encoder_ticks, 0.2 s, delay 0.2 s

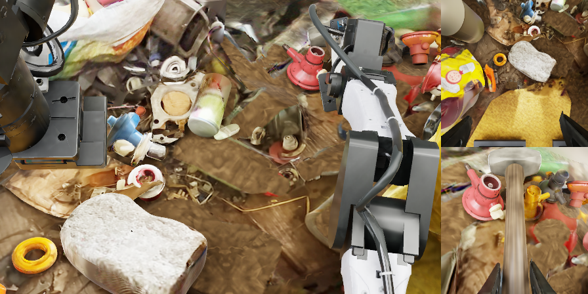R joints -12 157 141 -20 4 -19, 693 -330 102, 77 -24 -59, -6 -95 31, 30. L joints -16 78 100 -85 -6 -14, 276 113 348, 48 -1 -88, 0 -100 1, 92. Camera -125 -2 735, 72 -10 -69, -7 -100 6
1913,3837,3651,1819,2098,1828,30,1869,2934,3187,1086,1976,1889,92

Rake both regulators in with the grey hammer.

1915,3840,3625,1844,2098,1838,0,1869,2934,3187,1086,1976,1889,92
